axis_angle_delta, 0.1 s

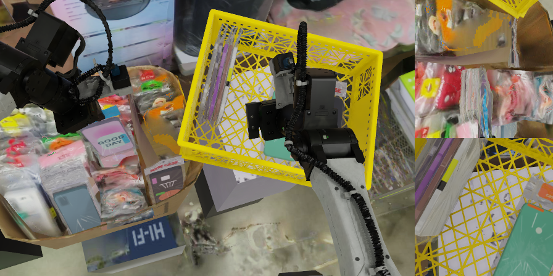R 358 -276 156, 58 13 -80, 20 -98 -2, 94. L 338 55 161, 1 -44 -90, -95 -27 13, 1. Camera 51 -79 928, 30 -8 -95, -3 -100 8

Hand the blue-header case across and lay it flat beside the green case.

right position: 0.2 4.8 2.5; rotation: 0.33 -0.60 0.73 13.3; gripper: 9.4
left position: -0.7 0.4 3.8; rotation: -0.48 0.56 0.67 9.3; gripper: 0.0
